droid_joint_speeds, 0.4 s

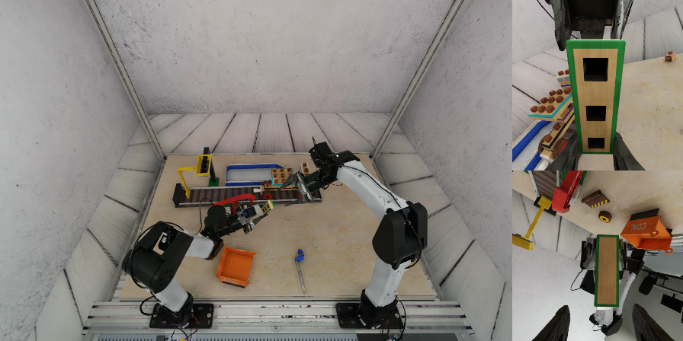R joints 21 107 98 -67 -58 79, 315 -36 240, -17 84 -51, -82 -41 -40, 56. L joints -27 94 25 65 37 23, 303 35 165, 44 -90 -6, -85 -39 -35, 31. Camera -125 54 880, 66 1 -75, 0 -100 -1

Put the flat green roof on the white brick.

[0.00, -0.01, -0.01, 0.03, 0.03, 0.01, 0.39, -0.02, 0.02, 0.03, -0.03, -0.03, 0.01, 1.00]
